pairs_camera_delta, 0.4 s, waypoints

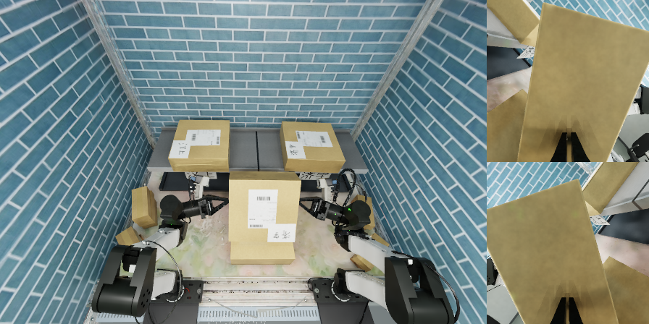R 204 143 723, -95 -29 14, 13 4 99, 2. L -64 142 715, 98 -20 10, 11 2 -99, 3. Camera 881, 2 -64 -77

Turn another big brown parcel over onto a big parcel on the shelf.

R: position x=+18 y=-34 z=-59 rotation rx=-10.2 ry=-5.1 rz=-1.9 grip=+1 | L: position x=+33 y=-47 z=-40 rotation rx=-12.9 ry=+2.9 rz=-2.5 grip=+1
